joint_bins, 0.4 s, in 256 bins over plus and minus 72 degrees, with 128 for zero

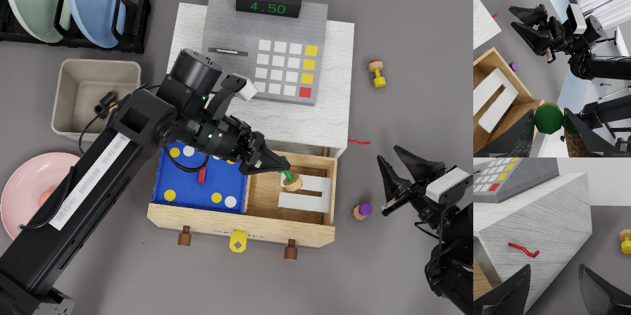R joints -16 97 30 58 -53 4, 407 -274 118, 80 58 -17, 54 -81 -21, 41. L joints -31 117 115 -56 58 -9, 345 -58 250, -17 -87 -46, -51 -32 80, 23. Camera 160 5 907, 28 0 -96, 6 -100 2

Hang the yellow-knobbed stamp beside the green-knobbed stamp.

131 140 140 119 142 121 106 127 134 139 114 123 147 0
